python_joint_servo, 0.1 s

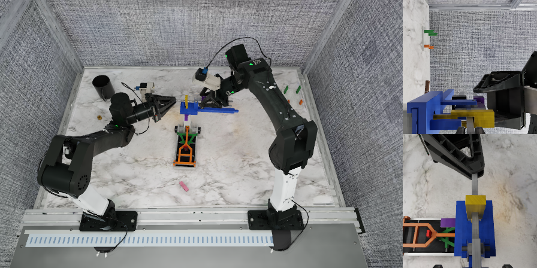R joints 21 113 113 -67 -44 -56, 374 -37 242, 2 75 -66, 100 -5 -2, 44. L joints -14 95 45 49 50 -88, 381 72 226, 43 -90 -1, -1 -1 100, 8. Camera -144 -15 923, 48 -2 -87, -1 -100 2
right.servo_j([0.363, 1.968, 1.976, -1.166, -0.776, -0.983])
right.gripper.move(0.044)
left.servo_j([-0.250, 1.658, 0.782, 0.854, 0.871, -1.539])
left.gripper.move(0.008)

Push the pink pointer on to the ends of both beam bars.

right.servo_j([0.363, 1.961, 1.976, -1.157, -0.779, -0.982])
